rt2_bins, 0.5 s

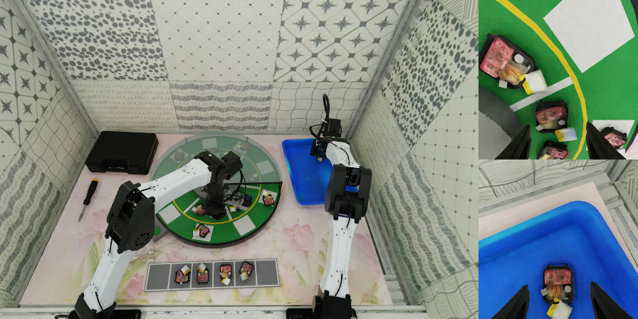R 616 -433 40, 58 -20 -79, -32 -95 0, 61. L 326 -5 63, -4 -5 -100, -99 11 4, 55. Camera -110 -61 874, 63 -1 -77, -1 -100 1

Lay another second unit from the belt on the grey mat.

0 126 129 115 128 128 128 84 127 137 113 128 129 112 102
